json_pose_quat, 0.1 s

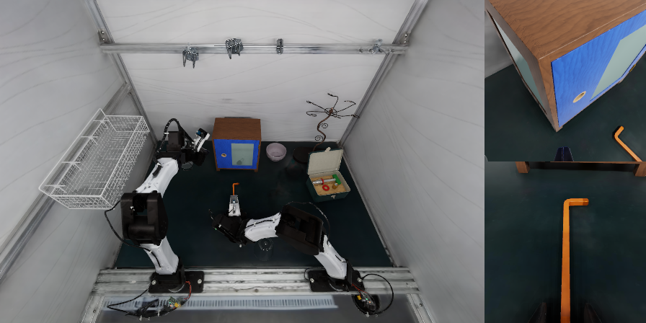R 302 92 12, 87 5 -49, 6 -100 -1, 29. L 486 217 210, 63 -53 -56, -64 -77 0, 0. Camera -130 65 883, 64 -1 -77, -1 -100 1
{"right": {"position": [0.302, 0.092, 0.012], "rotation": [0.018, -0.862, -0.022, -0.507], "gripper": 0.029}, "left": {"position": [0.486, 0.217, 0.210], "rotation": [0.160, 0.831, -0.300, 0.439], "gripper": 0.000}}

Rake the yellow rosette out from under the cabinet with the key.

{"right": {"position": [0.304, 0.092, 0.010], "rotation": [0.015, -0.855, -0.024, -0.518], "gripper": 0.030}, "left": {"position": [0.486, 0.217, 0.209], "rotation": [0.161, 0.831, -0.300, 0.439]}}
